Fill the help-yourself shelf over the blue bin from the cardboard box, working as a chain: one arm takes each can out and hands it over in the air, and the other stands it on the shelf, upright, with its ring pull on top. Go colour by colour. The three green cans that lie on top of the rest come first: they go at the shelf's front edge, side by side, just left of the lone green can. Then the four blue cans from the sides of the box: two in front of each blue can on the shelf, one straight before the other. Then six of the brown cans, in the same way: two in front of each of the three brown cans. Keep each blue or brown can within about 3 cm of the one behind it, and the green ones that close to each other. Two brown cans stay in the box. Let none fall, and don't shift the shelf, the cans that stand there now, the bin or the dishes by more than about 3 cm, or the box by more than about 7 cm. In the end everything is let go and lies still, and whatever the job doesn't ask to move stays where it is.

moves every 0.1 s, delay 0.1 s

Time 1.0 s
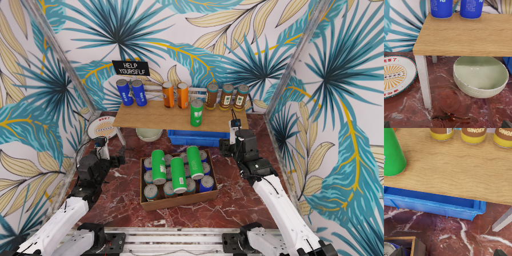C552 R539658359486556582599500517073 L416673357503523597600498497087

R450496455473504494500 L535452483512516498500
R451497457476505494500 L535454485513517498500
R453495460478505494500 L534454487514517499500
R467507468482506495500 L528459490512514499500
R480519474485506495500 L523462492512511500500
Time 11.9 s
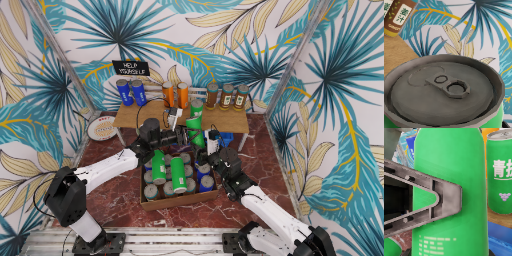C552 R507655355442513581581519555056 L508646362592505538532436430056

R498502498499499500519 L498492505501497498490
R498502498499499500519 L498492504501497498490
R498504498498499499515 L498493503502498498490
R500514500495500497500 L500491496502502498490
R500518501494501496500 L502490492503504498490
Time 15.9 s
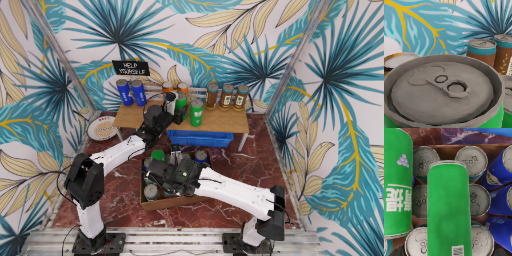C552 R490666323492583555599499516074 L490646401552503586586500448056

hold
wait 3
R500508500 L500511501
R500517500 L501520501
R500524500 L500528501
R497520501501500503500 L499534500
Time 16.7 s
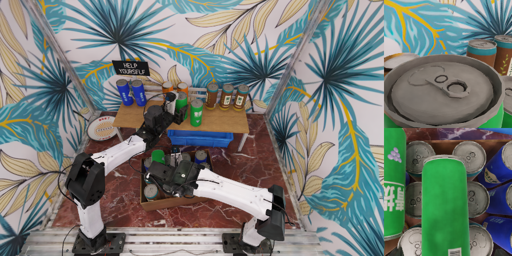C552 R491670322495584555599495516074 L490647402552502586586500448056

R495513502502500506500 L499536499
R494509502502500507500 L499532499
R495508502502500507500 L498521498
R495507502502500507500 L498512497
R496506502502500507500 L497508497
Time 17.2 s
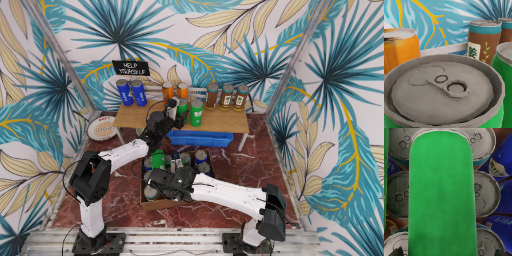C552 R491680322497584554598493516074 L491656402552503586586500448056

R496504502502500507500 L498509497
R496499502502500507500 L497511497
R496494502502500506500 L497512497
R496491502502500506500 L498510498499500501514
R497491502502500505500 L498508499499500501514
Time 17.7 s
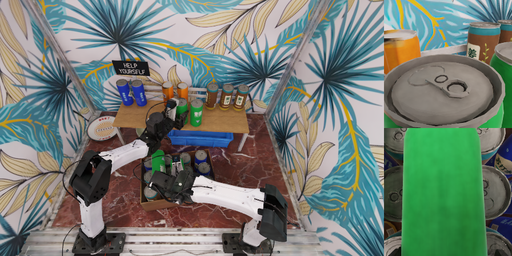C552 R491684322496584555599495516074 L490655402552500586586500448058

R498491501502500505500 L499508499498500501511
R498491501501500505500 L499516499495500503500
R499493501501500504500 L499519500493500504500
R499496501 L499517500494500504500
L499513500495500503500
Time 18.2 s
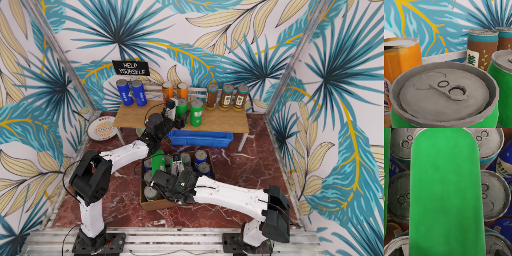C552 R490682323492583556599498516074 L490654401552498586586500448068

L500510500496500502500
R500502500500499500469 L494506491497500501500
R500502499500499499469 L489502482
R500501499500499499483 L479498468
R501500499499499499488 L474489459
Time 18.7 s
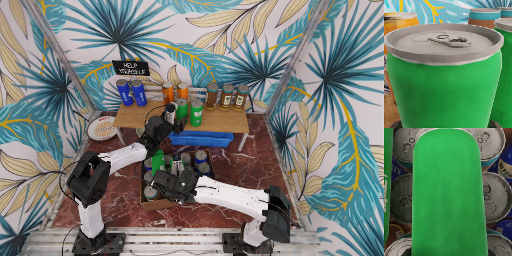C552 R490682323491582556599500516056 L488661398552506585586500448068

R502489501500499499488 L469477450497507492500
R503478502501499500488 L467468445493512486500
R506454508503498502490 L469464445487519481518
R507431514507498504490 L471470446481523480518
R510427527517494512490 L479481447476527480510
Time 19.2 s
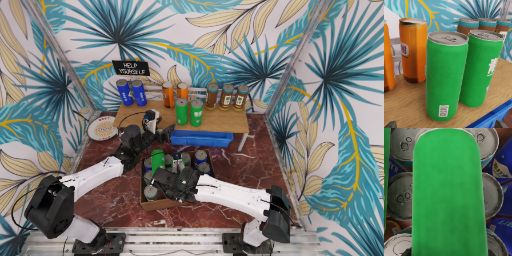C552 R492678323493583555598497517056 L473651377560504580580487441081

R515434535525490518490 L484491445472529481500
R521452541532488520490 L487496444470531482500
R515461546536487523490 L488494443470532482500
R501462549539485526490 L509495452472530483500
R491455551541482529490 L530498460474528484500
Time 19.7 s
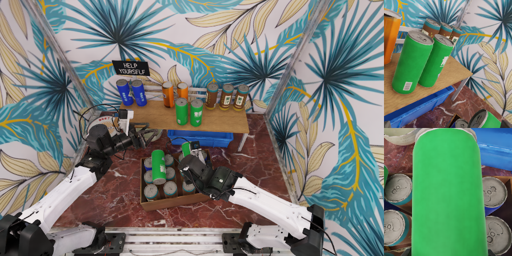C552 R507670336475565571596506528056 L462640357582504557551451429086

R487444551543481532490 L552506478480521489500
R486432549546479535490 L560508494486513494500
R483425540544480533490 L553506508493506497500
R483421532542481531490 L541497515498500497500
R480420519536484525490 L521489515502497497500
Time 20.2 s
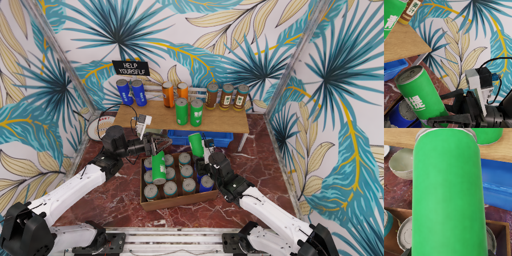C552 R512674351457542580590516540056 L481646350593508537532434432086

R478423510530487520490 L509486513504496497500
R479431503525490516490 L504486510504497497500
R483440502521492514490 L504488508504498497500
R486447502519494512490 L504488506503499497500
R488449502517495511490 L504489506503500497500
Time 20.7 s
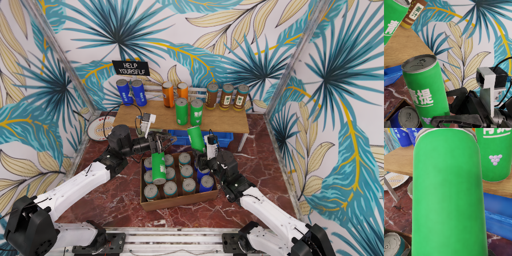C552 R509667354447526581585519549056 L484645352591507540534434433086

R490453502516496511490 L504491505502500498500
R492457502515497510490 L503495503
R494460503513498509490 L501499501
R496466503511499507490
R498472503509500506490
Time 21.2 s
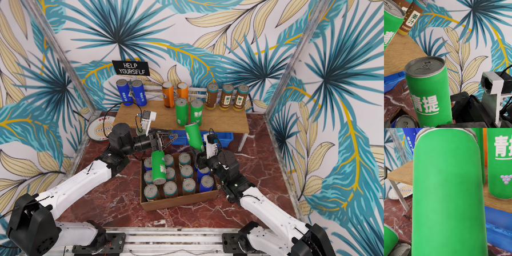C552 R507661354442517580581520555056 L485642353591504540533435432086

R499478503507501505490
R500485502505501503490
R500492501
R501498501
R501502501
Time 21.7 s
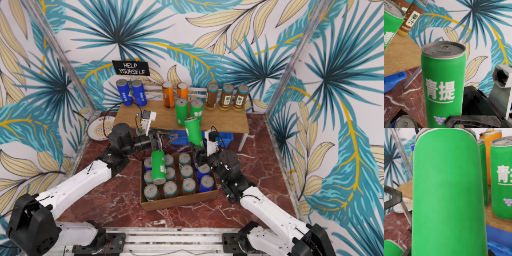C552 R506654355441507581580520557056 L485642353591504540533435432086

R502503501
R502503501
R502503501
R501503500
R501503500
R501503500
R500502500
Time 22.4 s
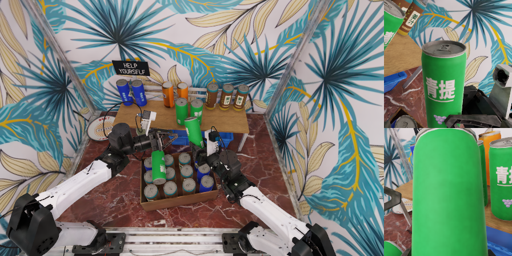C552 R506654355442507581581520556056 L485642353591504540533435432086

R500503500
R500502500
R500502500 L510501505501500499500
R500502500 L519502510502499498500
R500502500 L535501518504497498500
R500502500 L545496523505496497500
L543489524506496496500
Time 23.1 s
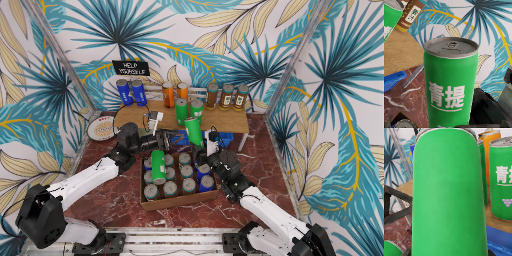C552 R506654355442508581581520556056 L493646357592505539533434432086

L536487523505495496500
L523487518504495497500
L516487513504496497500
L507490508503497498460
L503492504502497498460
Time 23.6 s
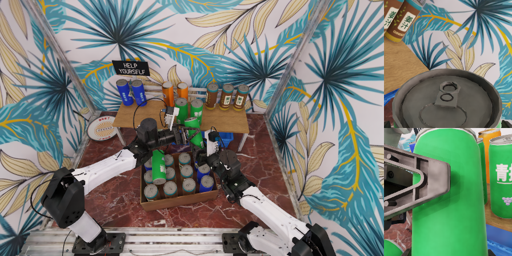C552 R506655355442508581581520556056 L506645364591502541533436431069

L501494502502498498476
L500494503502498498489
L500494502502498498489
L500494502502498499489
L500495502502498499490
L500495502502498499490
L500495502502498499490
L500495502502498499490
R500500500500500501519 L500495502
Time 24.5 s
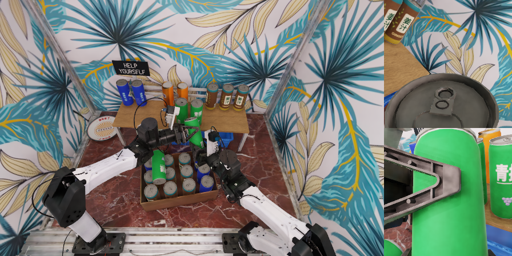C552 R506655355442508581581519556056 L506644364591502541532436430056

R500500500500500501519 L500496502
R500502499499500500514 L500496502
R501516499495500497500 L498491498502501498490
R500517498495500497500 L499490496502503498490
R500517498495499497500 L499490495502503498490
